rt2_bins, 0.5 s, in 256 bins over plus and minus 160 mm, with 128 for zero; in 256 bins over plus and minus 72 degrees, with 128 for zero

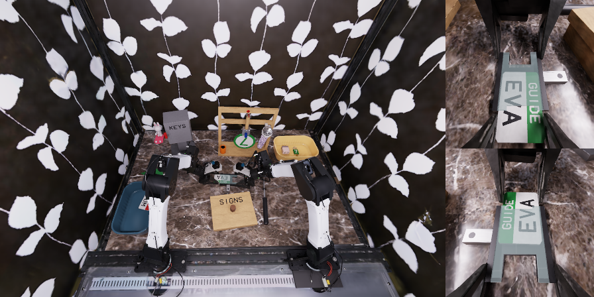R 376 -21 13, 6 82 -57, 100 -7 0, 69. L 383 87 17, -4 -80 -60, -100 6 -1, 53. Camera -131 74 873, 64 -2 -77, -1 -100 1

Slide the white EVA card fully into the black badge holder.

0 128 128 128 128 128 128 97 128 128 128 128 128 128 145
